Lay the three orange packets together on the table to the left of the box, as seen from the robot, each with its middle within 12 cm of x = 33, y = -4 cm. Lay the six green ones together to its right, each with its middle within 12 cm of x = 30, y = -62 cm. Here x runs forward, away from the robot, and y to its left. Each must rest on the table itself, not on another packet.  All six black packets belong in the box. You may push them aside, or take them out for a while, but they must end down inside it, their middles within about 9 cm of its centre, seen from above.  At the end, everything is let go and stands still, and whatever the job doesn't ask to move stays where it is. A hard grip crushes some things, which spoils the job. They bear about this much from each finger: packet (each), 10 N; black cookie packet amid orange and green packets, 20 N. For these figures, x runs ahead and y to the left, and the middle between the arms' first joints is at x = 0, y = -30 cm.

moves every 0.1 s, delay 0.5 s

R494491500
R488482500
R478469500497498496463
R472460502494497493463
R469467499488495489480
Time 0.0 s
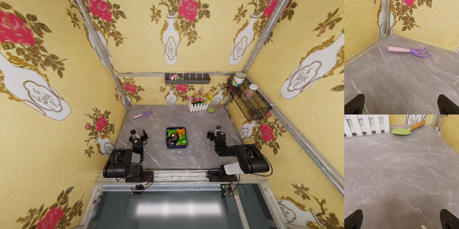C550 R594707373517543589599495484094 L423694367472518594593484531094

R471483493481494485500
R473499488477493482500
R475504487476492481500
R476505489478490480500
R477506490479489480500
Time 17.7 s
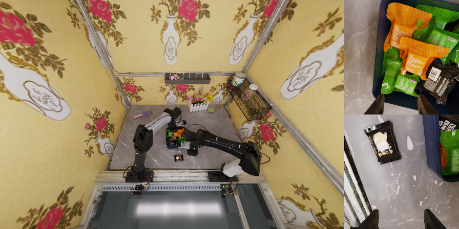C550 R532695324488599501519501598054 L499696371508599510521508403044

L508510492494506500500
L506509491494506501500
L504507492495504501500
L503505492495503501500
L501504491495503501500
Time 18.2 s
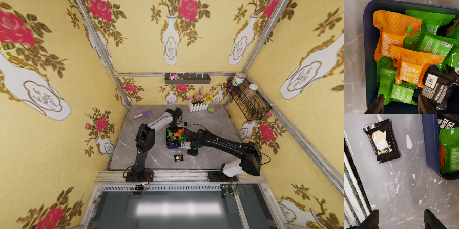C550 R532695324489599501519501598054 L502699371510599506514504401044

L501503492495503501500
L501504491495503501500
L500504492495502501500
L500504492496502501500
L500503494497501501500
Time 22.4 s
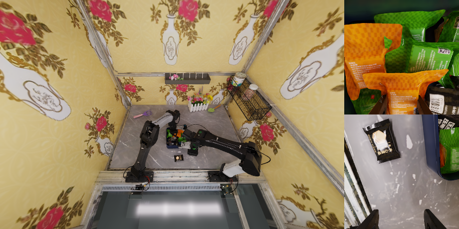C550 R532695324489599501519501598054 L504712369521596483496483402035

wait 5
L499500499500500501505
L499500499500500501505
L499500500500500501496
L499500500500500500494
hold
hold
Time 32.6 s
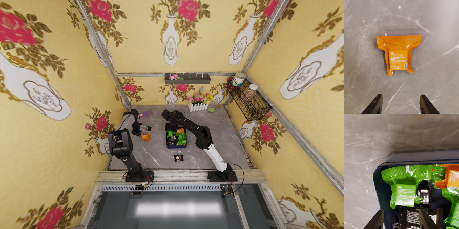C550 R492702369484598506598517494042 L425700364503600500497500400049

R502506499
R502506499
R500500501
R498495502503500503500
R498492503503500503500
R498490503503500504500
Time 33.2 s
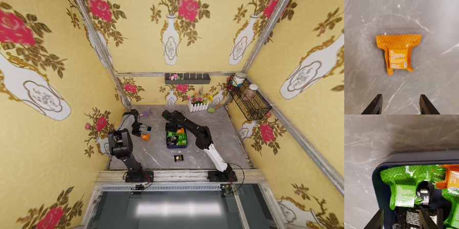C550 R494706368486599504599514493042 L425699364502600500497500400049

R497488503504500504500
R498488502504500504500
R498488502503500504500
R498489502503500503500
R497487503503500504500
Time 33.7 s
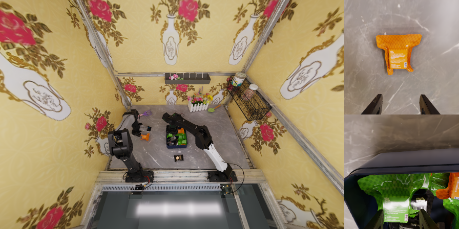C550 R494711368487599503599513493042 L425699364502600500497500400049

R497488502503500504500
R498489502503500503500
R498487503504500503500
R497488503503500503500
R497490502503500503500
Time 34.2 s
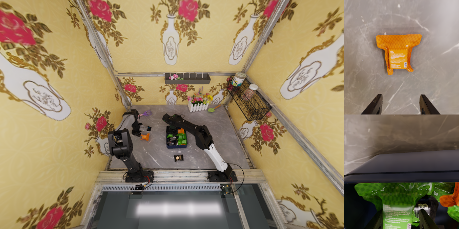C550 R494714368487599502599514493042 L425699364502600500497500400049

R496491502503500503500
R496493503503500503500
R496493503503500503500
R496495503503500503500
R495496502503500503500
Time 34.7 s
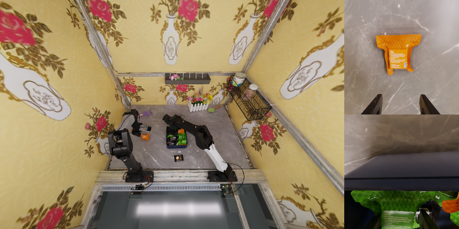C550 R494715368486599503599514493042 L425699364502600500497500400049

R500500500500500500500
hold
hold
hold
R499500500500500500495
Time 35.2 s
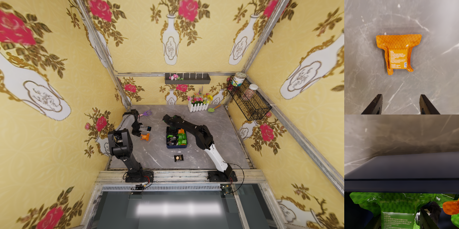C550 R494715368485599503599515493042 L425700364502600500497500400049

R500500500500500500495
R500500500500500500495
R500500499500500500495
R499500500500500500495
R499500500500500500495
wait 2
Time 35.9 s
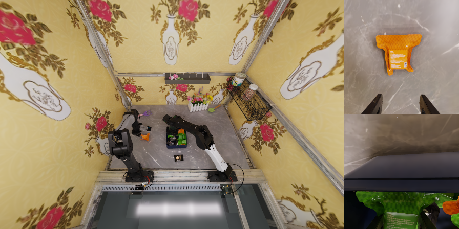C550 R494715368485599503599515493037 L425700364502600500497500400049

hold
hold
hold
hold
hold
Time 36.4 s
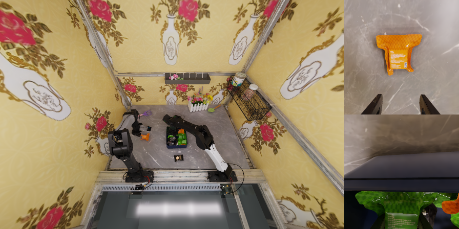C550 R494715368485599503599515493032 L425700364502600500497500400049

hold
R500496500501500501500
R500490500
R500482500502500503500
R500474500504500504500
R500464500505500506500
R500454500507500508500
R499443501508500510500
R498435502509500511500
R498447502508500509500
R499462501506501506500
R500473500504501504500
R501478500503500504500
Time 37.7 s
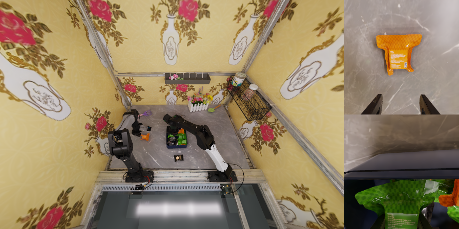C550 R494710367483598506598517494032 L425700364502600500497500400049

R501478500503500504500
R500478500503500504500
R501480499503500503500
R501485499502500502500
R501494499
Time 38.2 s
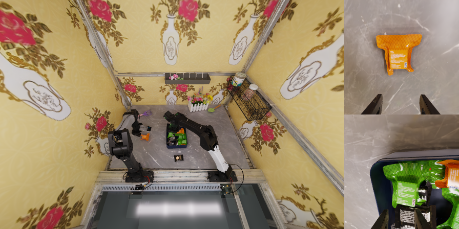C550 R494703368478597510597522494031 L425700364502600500497500400049

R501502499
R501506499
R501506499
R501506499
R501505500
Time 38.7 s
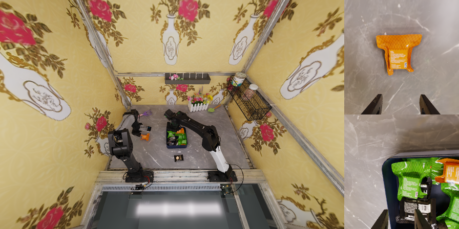C550 R493696368474596514596527495031 L425700364502600500497500400049

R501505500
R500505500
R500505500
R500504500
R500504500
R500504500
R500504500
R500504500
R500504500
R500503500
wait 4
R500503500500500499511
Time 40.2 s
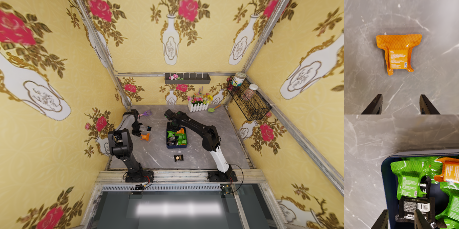C550 R494697368475596513597525495031 L425700364502600500497500400049

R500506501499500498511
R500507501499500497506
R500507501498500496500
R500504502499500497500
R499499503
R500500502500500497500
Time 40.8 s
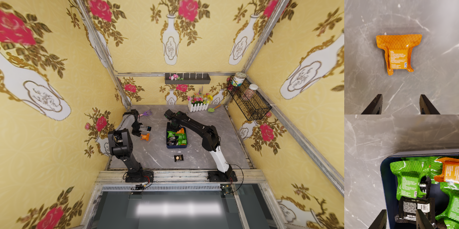C550 R494697368476596512597525494041 L425700364502600500497500400049

R500501503501500497500
R500501504501500497500
R502503503501500496500
R502503504501500496500
R501501504501500496500
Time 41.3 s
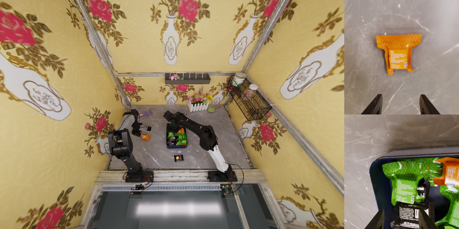C550 R494702368480598508598520494041 L425700364502600500497500400049

R502502504501500496500
R502502504502500496500
R503502503502500497500
R502502503502500497500
R501503504502500497500
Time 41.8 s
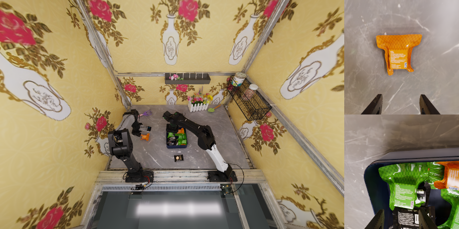C550 R494705368483598506598517493041 L425700364502600500497500400049

R501504504501500497500
R500505504501500497500
R501504504502500497500
R501502504502500497500
R501502504502500498500
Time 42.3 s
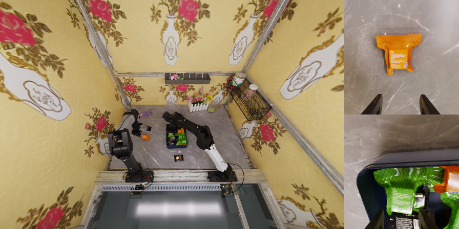C550 R494707369486599505599514493041 L425700364502600500497500400049

R500503504502500498500
R500503503502500498500
R500504503502500498500
R500504503503500498500
R499504503503500499500
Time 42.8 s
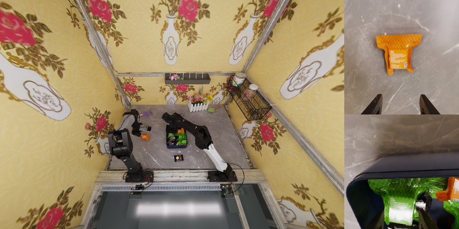C550 R494711369488599504599512492041 L425700364502600500497500400049

R499505503503500499500
R499505503
R498503503503500499500
R498503503
R499503503
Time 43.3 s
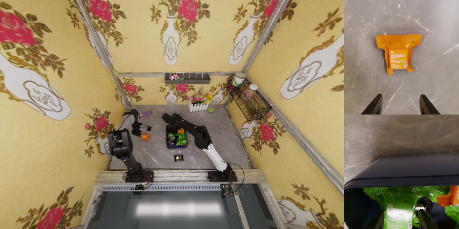C550 R494713369489599503599511492041 L425700364502600500497500400049

R499503503503500499495
R499503502502500499495
R500502502502500499495
R500501502502500499495
R500501502502500499495
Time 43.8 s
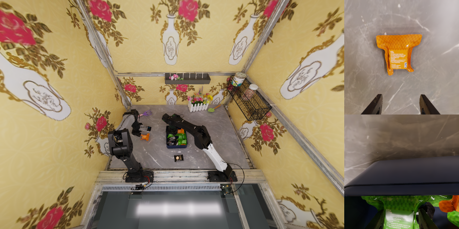C550 R494714369489599504599511492041 L425700364502600500497500400049

R500501501502500499495
hold
hold
hold
hold
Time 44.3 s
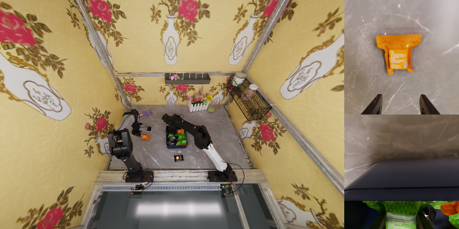C550 R494715370489599504599511492032 L425700364502600500497500400049

hold
hold
hold
hold
hold
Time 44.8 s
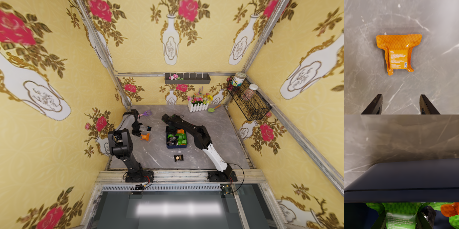C550 R494715370490599505599510493031 L425700364502600500497500400049

hold
hold
R500500500
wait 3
R500495500
R500489500501500501500
R500481500502500503500
R499473500503500504500
R499463500505500505500
R499453501506500507500
R498442501507500509500
R497434502508500511500
R497446501507500509500
R499461500504500506500
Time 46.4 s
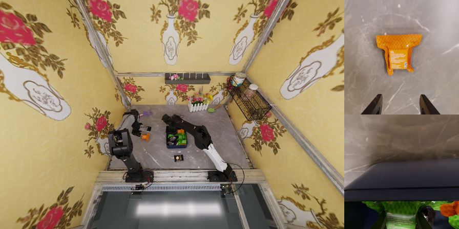C550 R494715370490599506599511493031 L425700364502600500497500400049

R500475499502500504500
R500481499501500503500
R500481499501500503500
R500481499501500503500
R499481499501500503500
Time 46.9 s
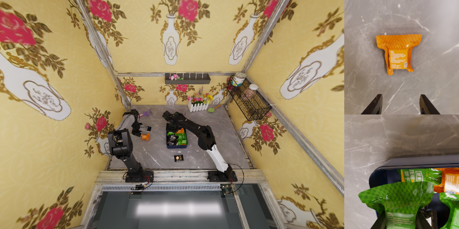C550 R494702370483598513598518493031 L425700364502600500497500400049

R498482500502500504500
R498485501502500504500
R498491500
hold
R498507499
R499508500
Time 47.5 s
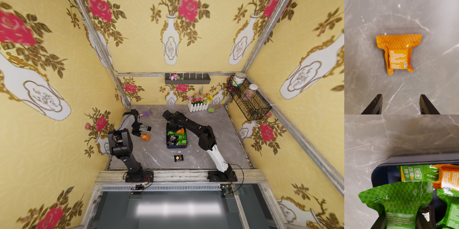C550 R494699370482597514598519493031 L425700364502600500497500400049

R499508500
R499507500
R500507500
R500507500
R501507500
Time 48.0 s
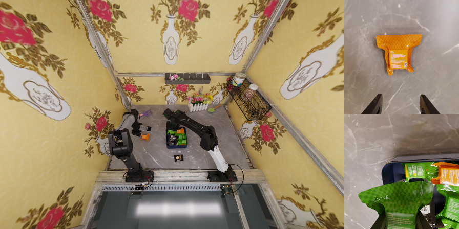C550 R494695370479597515597522494031 L425700364502600500497500400049

R500505500
R500504500
R500503500
R500503500
R500503500
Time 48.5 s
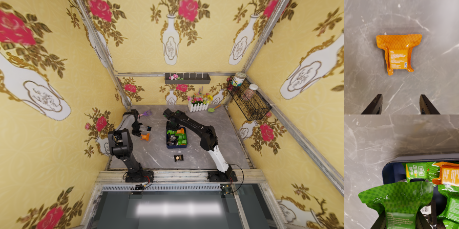C550 R493696370479597515597522494031 L425700364502600500497500400049

R500503500
R500503500
R500502500
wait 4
R510493501
R520488501500500499500
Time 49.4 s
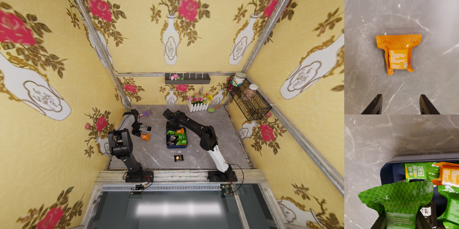C550 R493697370480597514598521494031 L425700364502600500497500400049

R532484500499500498500
R542474501
R541466501502499501500
R541465499503497501500
R540470498502496501500
R545478496501496499500
R532483497501497500500
R534484497501497500500
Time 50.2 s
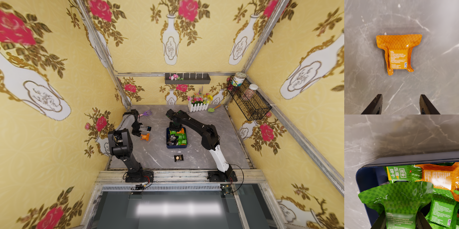C550 R505698371485598511598516490031 L425700364502600500497500400049

R535484497501496500500
R543486496501496499500
R532484498502497501500
R533484499503497500500
R534486498503496500500
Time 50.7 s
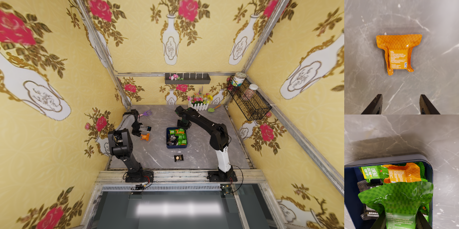C550 R519694372486599511598515490031 L425700364502600500497500400049

R541488497502496499500
R532487498502497500500
R532486500503497500500
R535488498502496499500
R542490496501496498500
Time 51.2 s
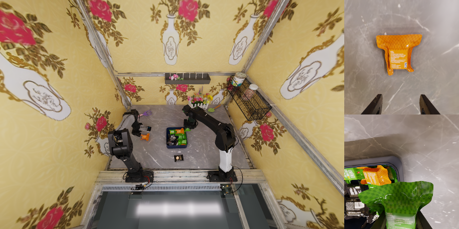C550 R533694371489599508599512490031 L425700364502600500497500400049

R533489497502497499500
R534489496502496499500
R536489495501496498500
R542490494501496498500
R533489495501497498500
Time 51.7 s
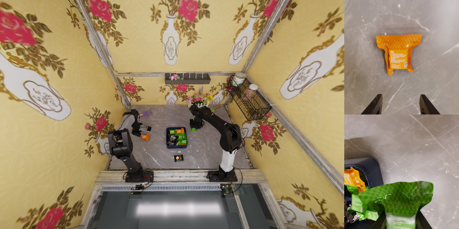C550 R547694373491599507599509490031 L425700364502600500497500400049

R534491494501496498500
R536493494501495497500
R543495493501496497500
R547501495501497496500 L505495500
R545506496502496496500 L511490501
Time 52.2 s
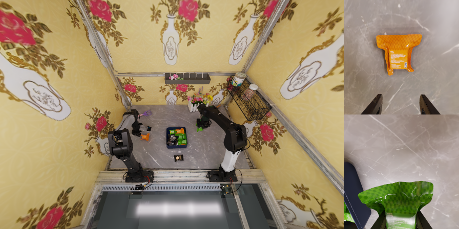C550 R562694374493600506599508488031 L425700364502600500497500400049

R541510497502495496500 L515486502500499499500
R534517498503495496500 L524483502501498499491
R528522501503495496500 L530483501501497498491
R524528501503495496500 L535483500501497497494
R517526503503496497500 L540484502501496496500
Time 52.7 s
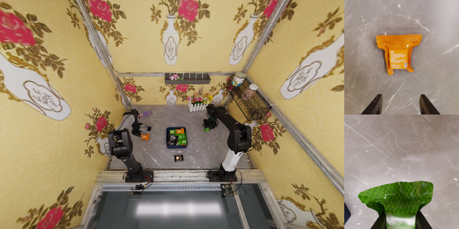C550 R577697373495600503599505488031 L426699365502600500497500400049

R512526503503497498500 L543485503502496496500
R508526503502497498500 L545488503502495496500
R506522502502497498500 L545492503503495495500
R506518502501498498500 L545495504503494495500
R506515501 L544496506503494495500
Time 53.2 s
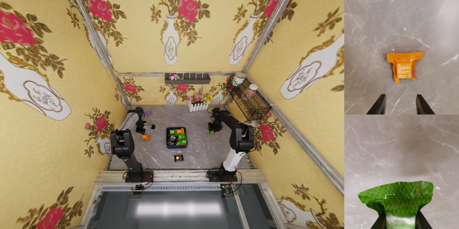C550 R588707371498600502599502490031 L437694367504600501496502400040

R506512500 L546497510504494495500
R505510498 L547498512505494494500
R505509497 L547500512504494494500
R504506497500498498518 L547500512504494494500
R504505496499498498518 L547499514505494494500
